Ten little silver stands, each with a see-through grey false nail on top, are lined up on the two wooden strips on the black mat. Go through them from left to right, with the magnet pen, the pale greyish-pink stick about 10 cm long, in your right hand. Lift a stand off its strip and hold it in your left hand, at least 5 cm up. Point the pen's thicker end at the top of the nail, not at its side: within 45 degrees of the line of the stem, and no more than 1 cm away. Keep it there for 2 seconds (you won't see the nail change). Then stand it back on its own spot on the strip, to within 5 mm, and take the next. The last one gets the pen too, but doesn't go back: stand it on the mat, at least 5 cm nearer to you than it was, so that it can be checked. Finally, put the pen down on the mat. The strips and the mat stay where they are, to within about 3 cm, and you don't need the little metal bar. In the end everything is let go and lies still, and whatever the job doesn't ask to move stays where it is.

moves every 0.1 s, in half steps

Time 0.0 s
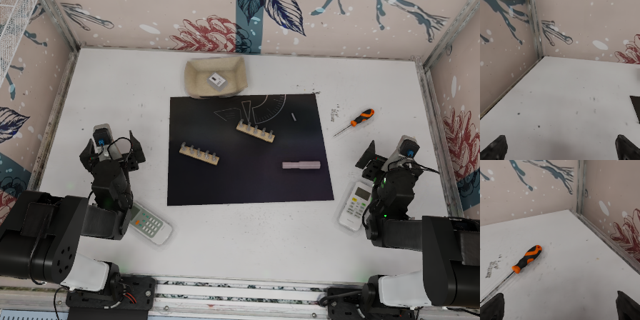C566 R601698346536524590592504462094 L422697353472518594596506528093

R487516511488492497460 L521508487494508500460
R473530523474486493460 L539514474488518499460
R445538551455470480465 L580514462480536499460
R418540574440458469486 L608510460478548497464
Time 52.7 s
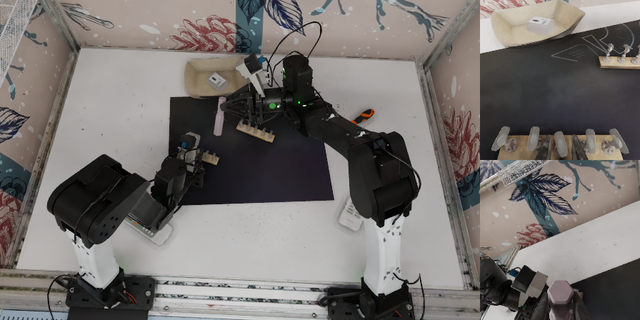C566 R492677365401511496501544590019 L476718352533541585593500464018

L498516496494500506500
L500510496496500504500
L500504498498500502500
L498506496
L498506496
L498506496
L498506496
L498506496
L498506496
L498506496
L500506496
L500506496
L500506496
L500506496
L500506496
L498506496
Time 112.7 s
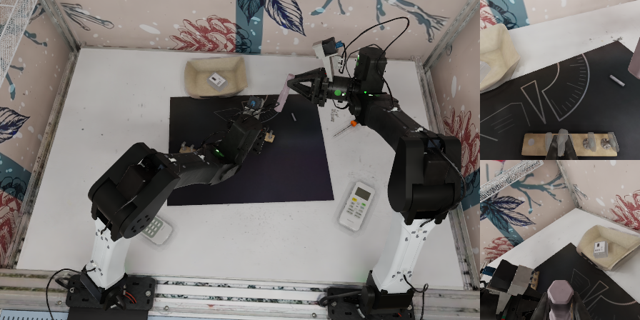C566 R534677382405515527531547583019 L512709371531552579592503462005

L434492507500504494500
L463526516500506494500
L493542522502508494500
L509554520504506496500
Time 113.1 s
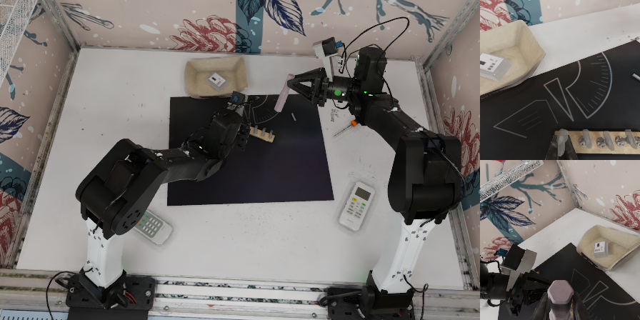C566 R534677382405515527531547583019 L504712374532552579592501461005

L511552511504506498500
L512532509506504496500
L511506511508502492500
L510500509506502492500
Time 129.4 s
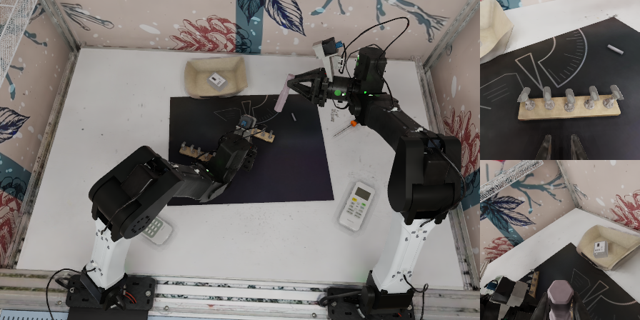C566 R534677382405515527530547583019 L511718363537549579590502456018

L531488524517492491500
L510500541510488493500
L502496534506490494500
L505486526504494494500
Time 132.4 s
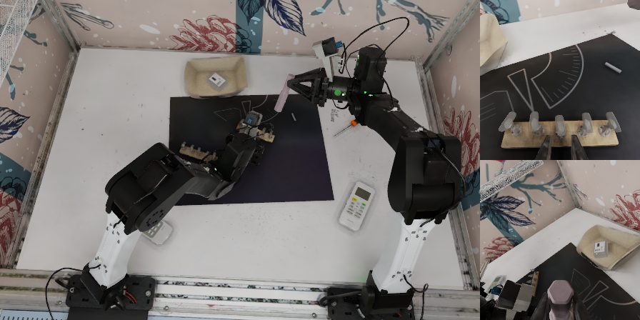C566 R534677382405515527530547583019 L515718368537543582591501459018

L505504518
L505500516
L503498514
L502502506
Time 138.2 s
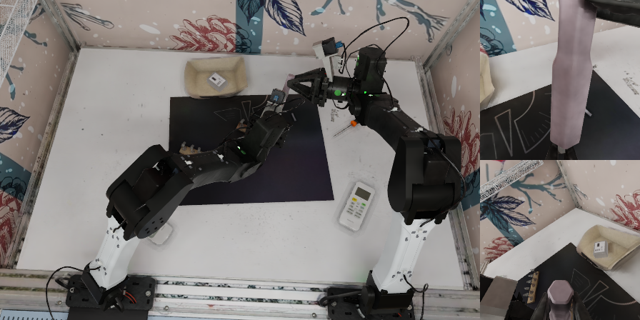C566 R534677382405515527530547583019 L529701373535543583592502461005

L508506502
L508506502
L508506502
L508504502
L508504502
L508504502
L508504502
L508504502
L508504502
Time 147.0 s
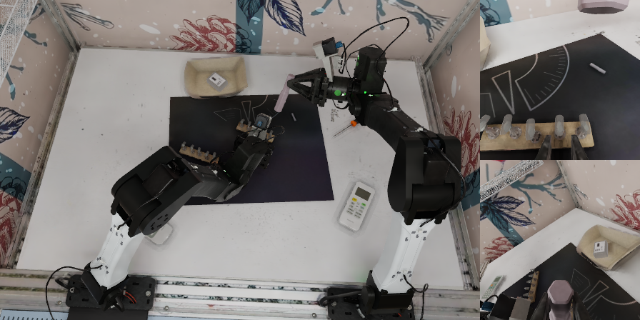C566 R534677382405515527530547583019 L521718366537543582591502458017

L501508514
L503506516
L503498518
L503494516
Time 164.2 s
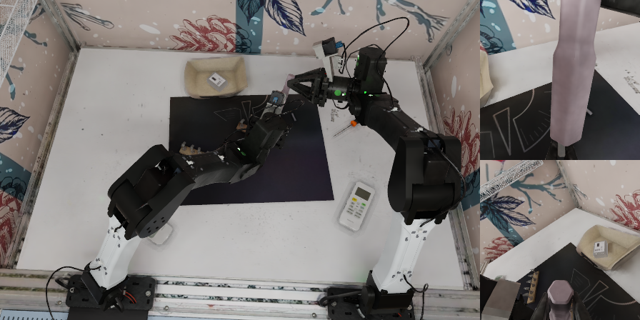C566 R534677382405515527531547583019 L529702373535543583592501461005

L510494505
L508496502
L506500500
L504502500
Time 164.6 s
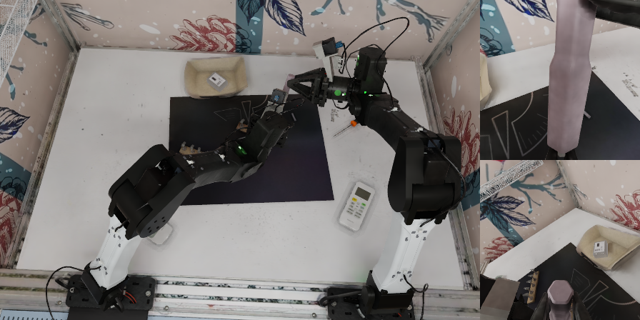C566 R534677382405515527531547583019 L529701373535543583592501461005

L502502500
hold
hold
hold
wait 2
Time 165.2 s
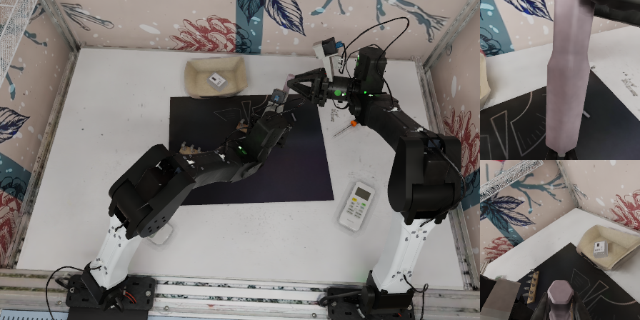C566 R534677382405515527531547583019 L530702373535543583592501461005

hold
hold
hold
hold
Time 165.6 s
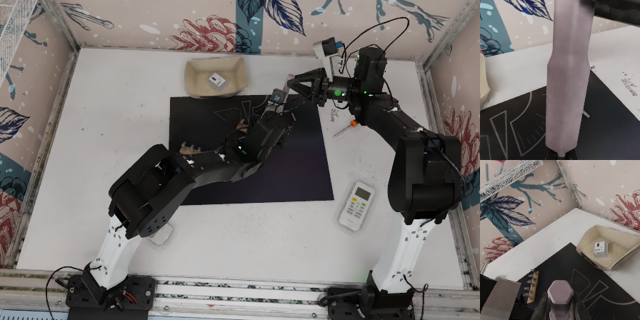C566 R534677382405515527531547583019 L530702373536543583592501460005

hold
hold
hold
hold
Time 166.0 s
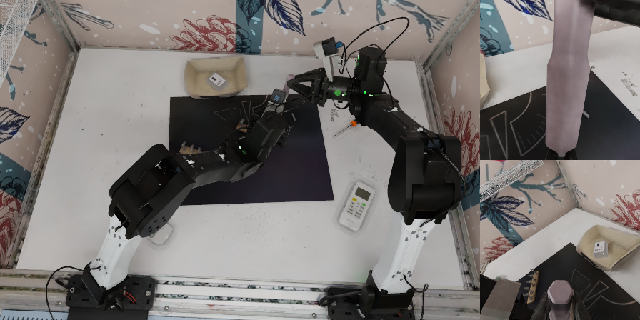C566 R534677382405515527531547583019 L530702373536543583592501460005

hold
hold
hold
hold
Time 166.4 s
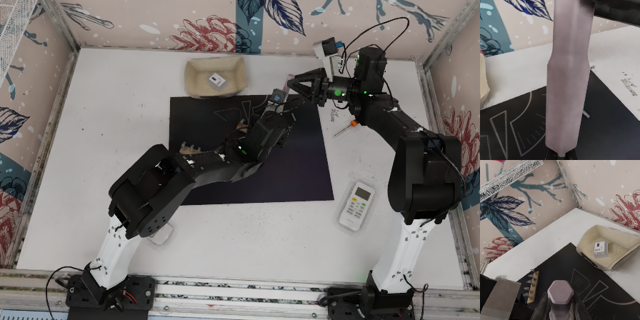C566 R534677382405515527531547583019 L530702373536543583592501460005

hold
hold
hold
hold
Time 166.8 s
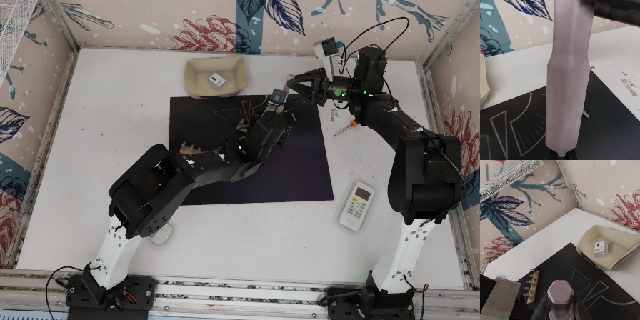C566 R534677382405515527531547583019 L530702373536543583592501460005

hold
R513500513488506499490 L499498476502504500500
R525502527478510497490 L497494452502508498500
R516518535452522491490 L484506415502518498500
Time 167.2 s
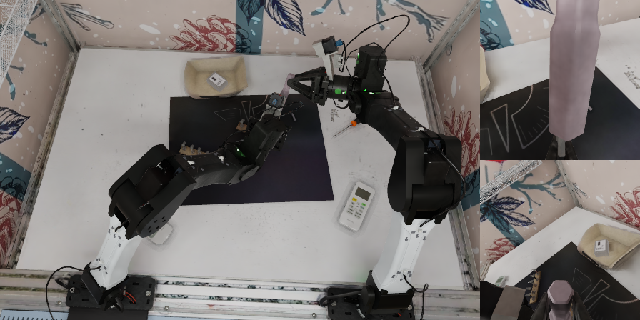C566 R534677382405515526531549581019 L528704372535544582592501460005

R502538538431530484490 L476498391504526496500
R501578522407542477490 L482472383511532489500
R504606508393548470490 L490456389515532485500
R509622482388552464490 L496476416513522487500
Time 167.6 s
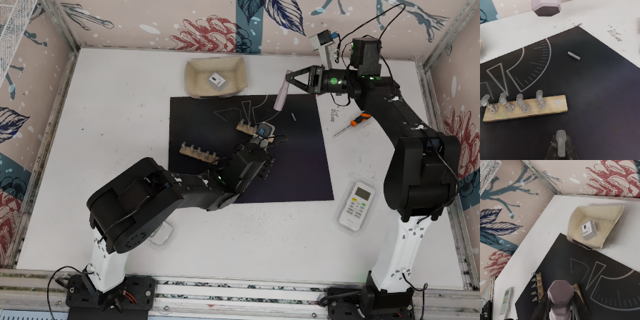C566 R534681387412536532548572551019 L520712352544549575586503449005

R518624467388554460490 L499506436511512491500
R533616444390554452490 L509518474511506489500
R542608428393554446490 L512524501511504489500
R553596405397552439490 L511530511509502490500
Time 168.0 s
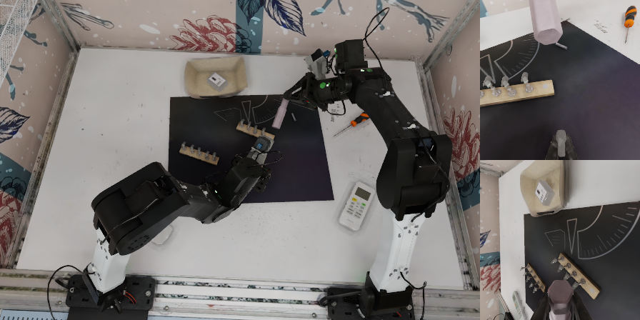C566 R535694380430567525569572500019 L521717348548546575584502445005

R560586385397550435490 L510528507506502492500
R573572366400548427490 L508508504506502492500
R584558352402546421490 L508496504506502492500
R590556347410538419490 L504496502504502496500
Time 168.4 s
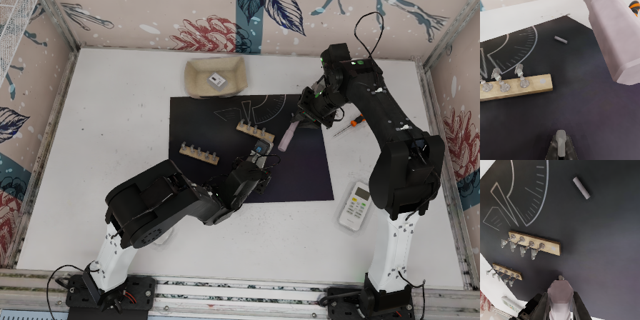C566 R541701366454589506581545462019 L522720348549544575584501445005

R592560343416530420490 L502496500
R574560386441520439490
R556560429462514456490
R540546458477508471490
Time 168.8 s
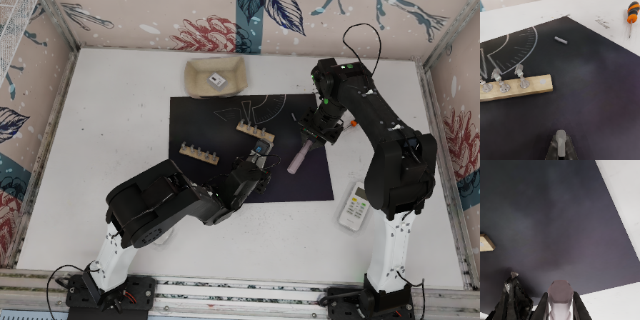C566 R549708351480597484583508444019 L522720348549544575584501445005

R529530474485504481490
R519512481489502487490
R513502483488502491490
R511502483488500493490
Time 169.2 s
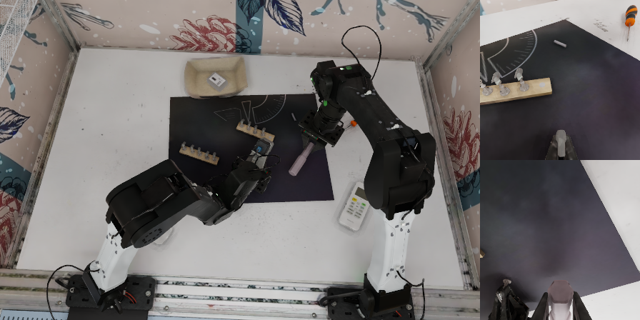C566 R550709350482597483582505443019 L522720349550543576583500445005

R511502483488500493490 L498504498
R511504481488500493490 L498506498
R511506479488500491490 L496506498
R513506479488500491490 L496504498
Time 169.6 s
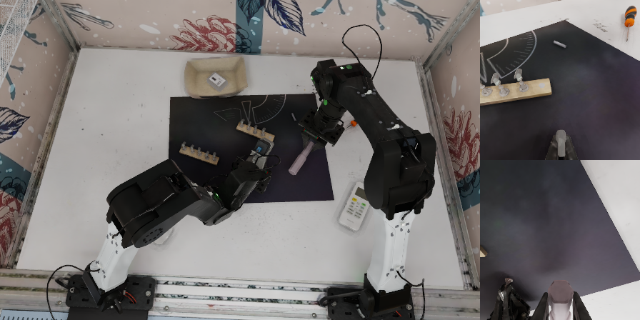C566 R550709351482597483582505443019 L522720349550542576583501445005

R513506479488500493490 L496504498
R513506479488500493490 L498504498
R513506481488500493490 L498504498
R513506481488500493490 L496504498
R511506479488500493490 L496504498
R511506479488500493490 L498504498
R513506481488500491490 L498504498
R513508479488500493490 L496504498
R513518473484500491490 L498500498500500500517
R516528463480500491490 L498496498500500500517
R516542463480500491490 L500490498502500498511
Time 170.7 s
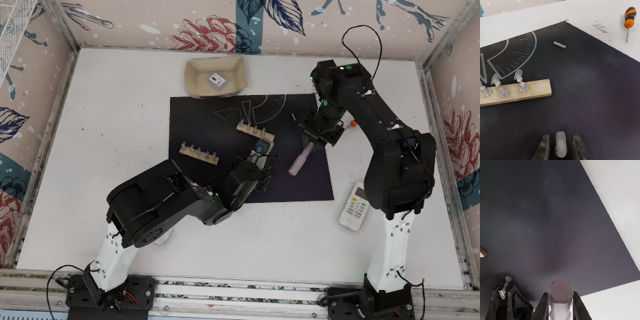C566 R551709350483597482582504442019 L523719349550542576583500445021

R516552465482500491490 L500486498
R513558475486500493490 L494480492
R511558483488498493490 L491476483500502498500
R511556485490498493490 L487470475
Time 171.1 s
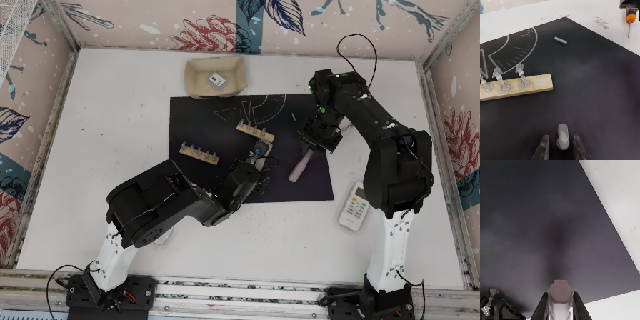C566 R551715348483596479582502442019 L521721348550543575583501445021

R511554485490500493490 L489454473502502494500
R513546481490500493490 L476448455502500498500
R511540483490500493490 L459454434498498504500
R511532483490498493490 L462442432
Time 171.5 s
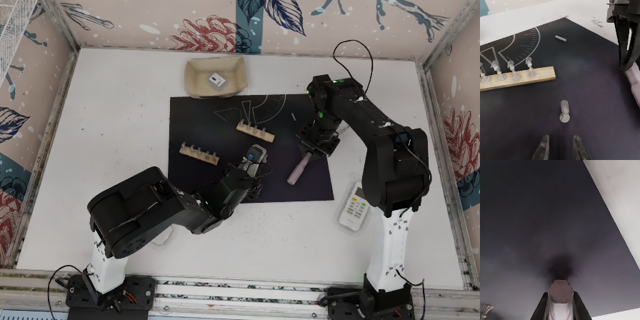C566 R551720348483596480582502442019 L516716341550544575582502443021

R513528481490500493490 L467428446
R513524479488500493490 L475434471500494502500
R513520477488498493490 L477456481498494504500
R511510487492500494490 L489476489498494504500
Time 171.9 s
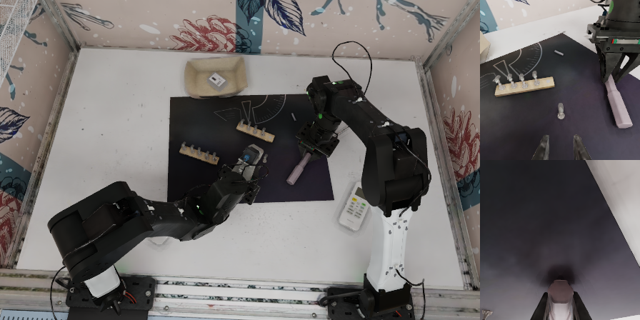C566 R551721349483597480582503442019 L514705337551541576582502443021

R508504496494500494490 L498482496498494502500
R510506495494500494490 L502490502
R510504493494500494490 L506494508498496496500
R511508489492500494490 L506492508498498494500
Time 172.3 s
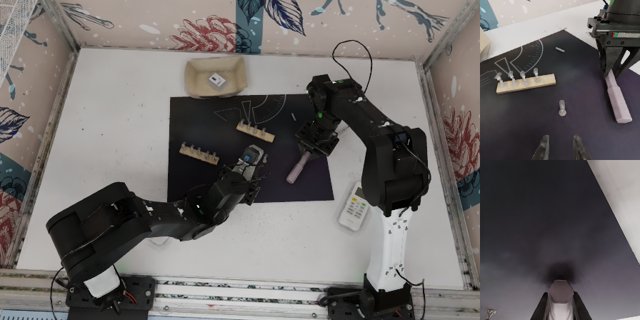C566 R551721350483597481582504442019 L514706336550543575583503444021

R511508487492500494490 L506494504
R511508487492500494490 L506492502
R511508487492500494490 L506490504
R511508487492500494490 L506490504
R511508487490500493490 L504490504
R511508487492498494490 L504490502
R511508487492498494490 L504492502
R511506487492500494490 L504492502
R511506487492500494490 L504492502
R511506487492498494490 L504492502
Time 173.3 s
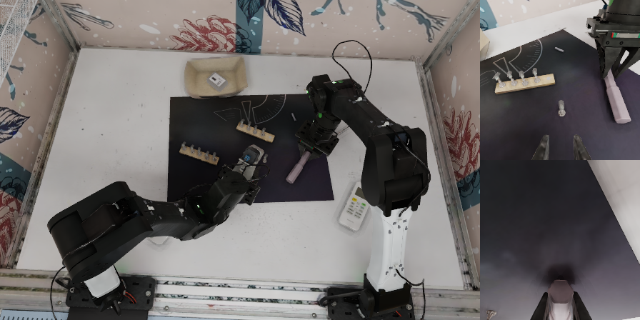C566 R551721350483597481582504442019 L514706337550543575582502443021

R511506487492498494490 L504492502
R511506487492498494490 L504492502
R511506487492498494490 L504492502
R511506487492498494490 L504492502
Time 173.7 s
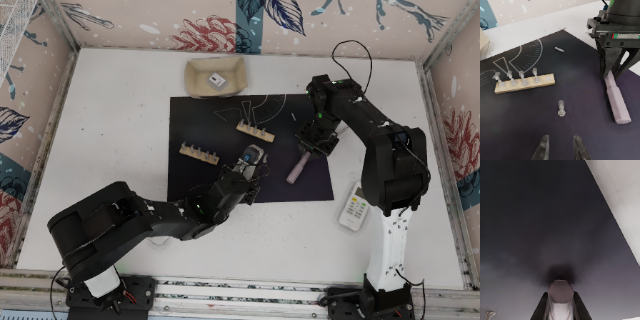C566 R551721350483597481582503442019 L514706337550543575583502444021

R509506486492500494490 L504492502
R507504490494500496490 L504492502
R504502492 L502494502
R504502494
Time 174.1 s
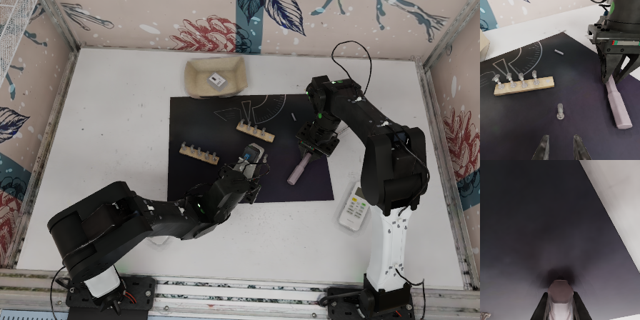C566 R551722349484597479582501442019 L515705337551542575583500444021

R504502494
R502502496
R502502496
R502502496
R502502496
R502502496
R502502496
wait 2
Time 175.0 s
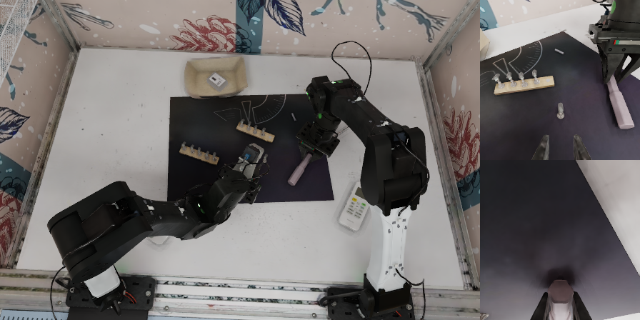C566 R552722348485596478582500442019 L515705337550542575583500444021

hold
hold
hold
R500502500500500500522
R500502500500500500522
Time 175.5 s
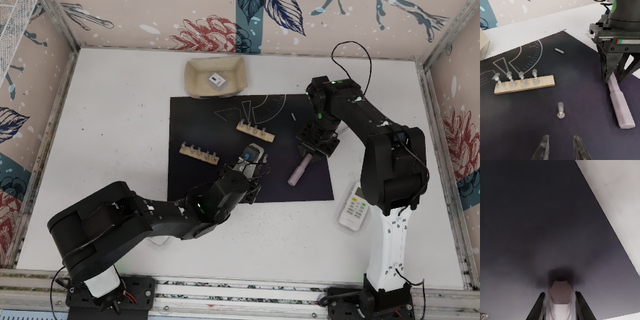C566 R552722348485596478582500442032 L515705337550543575583501444021

R500502500500500500516
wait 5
R502474494
R503448488
R503422488
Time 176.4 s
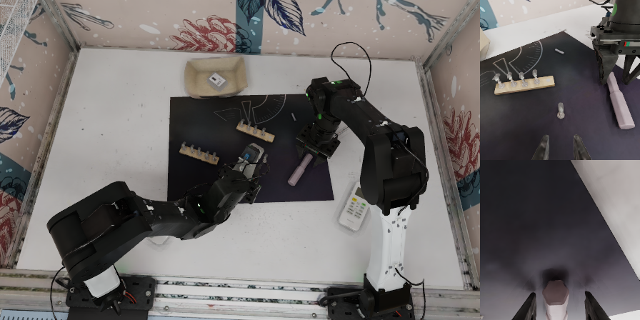C566 R552721346486596475582497443040 L515705337550542575583500444021

R502398494
R500386502508500502500
R500388498506500502500
R503410490
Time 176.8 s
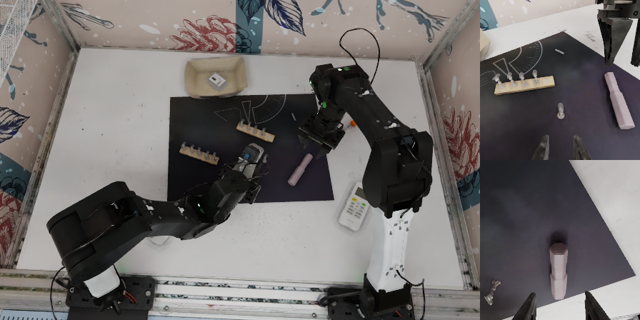C566 R552711348485596478582499443040 L515705337550542575583500444021

R503432486
R505466484496500498500
R503488488494500498500
R500494504502500500500
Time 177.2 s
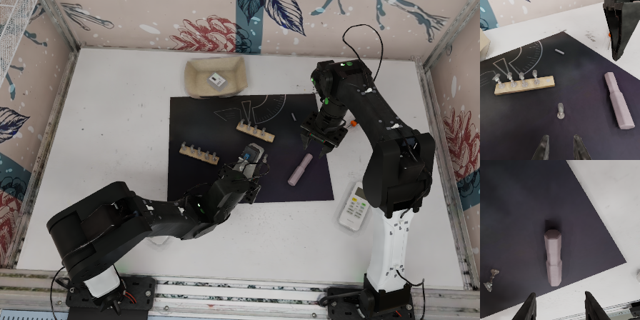C566 R552706346486596475582497443040 L515705337550542575583500444021

R497496516508500502500
R495498516508500502500
R497498516508500502500
R497496514508500502500
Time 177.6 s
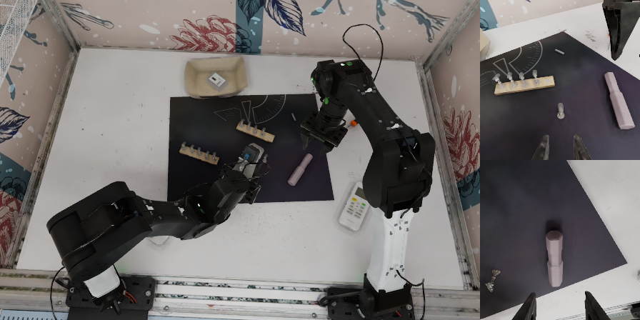C566 R552706347486596475582497443040 L515705337550542575583500444021

R497496512506500500500
R497496512
R497496510
R497496510
R497496510
R497496510
R497496510
R497498510
R497496510
R498498508
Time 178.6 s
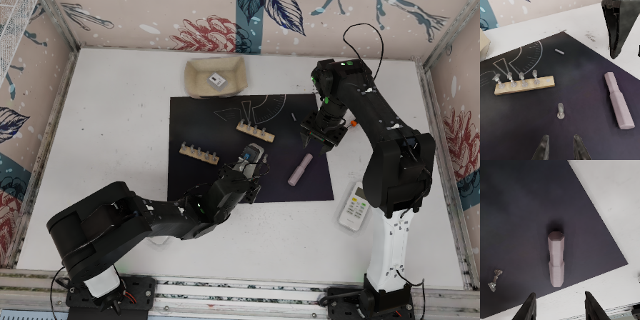C566 R552706347486596476582498443040 L515705337550542575583500444021

R498498508
R498498508
R498498508
R498498508
R498498506
R498500506
R498500506
R498500506
R498500506
R498500506
R498500506
R498500506
R498500506
R498500504
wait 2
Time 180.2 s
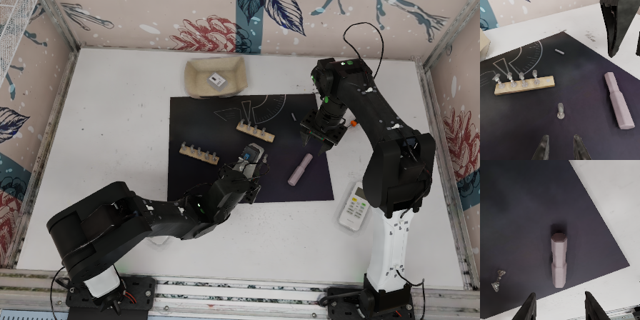C566 R552706348485596478582499443040 L515705337550542575583500444021

hold
hold
hold
hold
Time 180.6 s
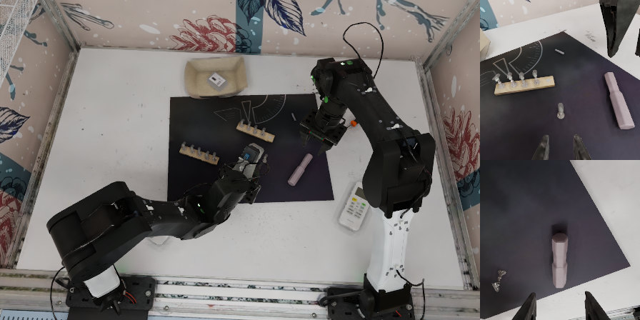C566 R552706348485596478582499443040 L515705337550542575583500444021

hold
hold
hold
hold
